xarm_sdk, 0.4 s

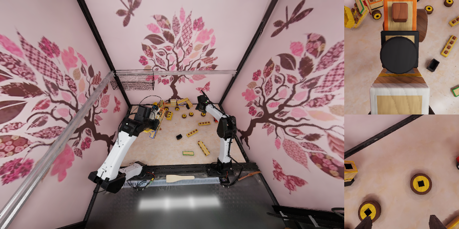R 536 -255 138, 58 -25 -78, -50 -86 -10, 62. L 256 174 321, 60 -32 -73, -46 -89 2, 31. Camera -140 80 871, 64 -3 -77, -4 -100 0
right.set_servo_cartesian([536.2, -254.6, 137.7, -173.0, -38.3, -34.5])
right.set_gripper_position(567)
left.set_servo_cartesian([256.3, 173.7, 320.7, 178.7, -42.8, -26.4])
left.set_gripper_position(284)

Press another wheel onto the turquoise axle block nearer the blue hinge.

right.set_servo_cartesian([526.8, -291.1, 67.8, -180.1, -29.4, -30.7])
right.set_gripper_position(571)
left.set_servo_cartesian([256.4, 181.2, 317.9, 180.0, -42.4, -25.3])
left.set_gripper_position(0)
